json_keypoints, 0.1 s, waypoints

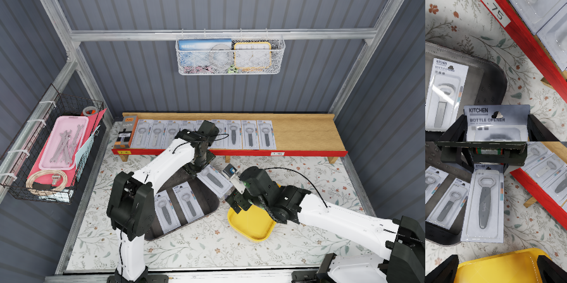R 271 -29 173, 60 40 -69, 69 -69 20, 88. L 384 101 131, 29 1 -96, 67 -72 19, 67. Camera -107 54 902, 62 -1 -78, -2 -100 -1
{"right": {"points": [198.8, -77.6, 255.6, 233.3, 8.1, 161.8, 308.5, -66.7, 183.7]}, "left": {"points": [349.4, 99.5, 245.5, 413.4, 69.8, 139.2, 355.3, 132.5, 122.4]}}

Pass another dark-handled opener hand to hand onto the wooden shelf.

{"right": {"points": [199.4, -75.5, 247.9, 237.4, 9.2, 154.4, 311.5, -66.5, 179.3]}, "left": {"points": [353.1, 85.4, 254.5, 418.5, 59.3, 150.4, 367.7, 110.6, 132.2]}}
